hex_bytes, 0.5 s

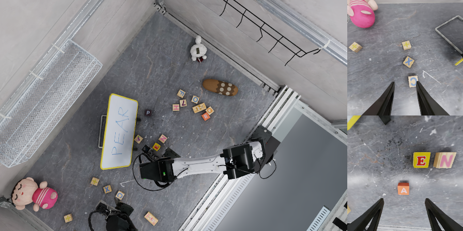R -39 1151 -120, -8 100 -1, 61 6 79, 81. L -253 1129 -290, -52 76 40, 61 0 80, 44. Camera 1210, 0 100 8, 100 0 0

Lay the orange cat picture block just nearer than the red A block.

871B027C67B57D693D1EB80080080080080080086E
